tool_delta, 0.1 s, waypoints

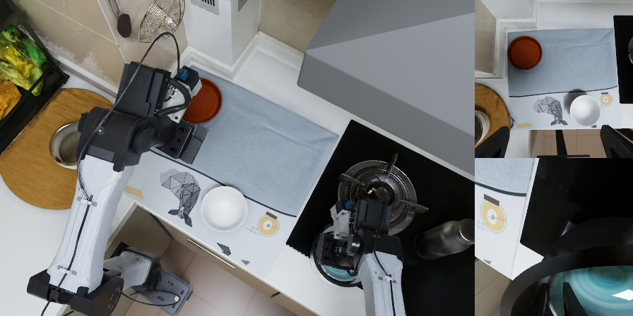R 196 996 132, -30 95 12, 94 31 -13, 18. L -108 740 329, 26 88 41, 86 -2 -52, 92. Camera 1055, 0 94 34, 100 0 0

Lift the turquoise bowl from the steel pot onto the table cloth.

R498501502499499500499 L500500500
